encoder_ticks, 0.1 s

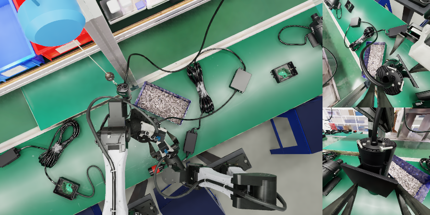R joints 61 85 21 37 52 21, 270 -17 113, 95 10 -29, 11 -99 2, 76. L joints -24 109 104 -71 35 108, 335 -22 208, -5 -59 -80, -70 59 -39, 2. Camera 286 -40 1087, 9 -4 -100, -43 -90 0
2742,3018,2284,2464,2640,2292,76,1776,3293,3233,1235,2446,3280,2

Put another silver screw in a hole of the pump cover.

2745,3018,2284,2461,2645,2293,75,1781,3297,3227,1236,2464,3287,0
